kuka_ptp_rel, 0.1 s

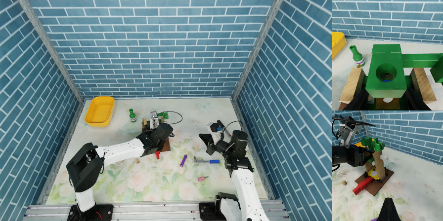R joints -10 50 32 -8 -52 -18, 283 -223 224, 69 67 -28, 69 -73 -5, 0. L joints -53 108 75 -8 -53 -34, 391 11 178, 91 12 -39, 13 -99 0, 55. Camera -126 -45 914, 64 -1 -77, -2 -100 0

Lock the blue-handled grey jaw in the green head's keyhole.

R: PTP_REL {A1 0.07, A2 0.05, A3 0.44, A4 -1.64, A5 1.80, A6 3.04}
L: PTP_REL {A1 -0.37, A2 -0.52, A3 -0.20, A4 -0.61, A5 -0.28, A6 -0.41}
L: GRIP(55.7)
